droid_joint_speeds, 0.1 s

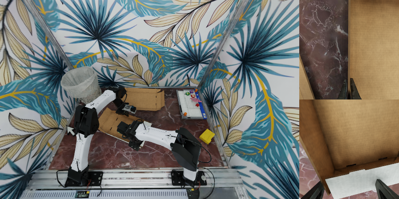R joints 61 108 81 -61 13 0, 201 -10 69, 19 -6 -98, 86 -48 20, 81. L joints -20 135 119 -77 23 91, 399 95 54, -19 -35 -92, -93 36 6, 3. Camera -38 -64 798, 62 -1 -78, -1 -100 1

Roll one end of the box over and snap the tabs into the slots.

[-0.05, -0.19, -0.28, 0.10, -0.14, -0.89, 0.09, 0.00, 0.01, 0.01, -0.01, 0.00, 0.00, 1.00]
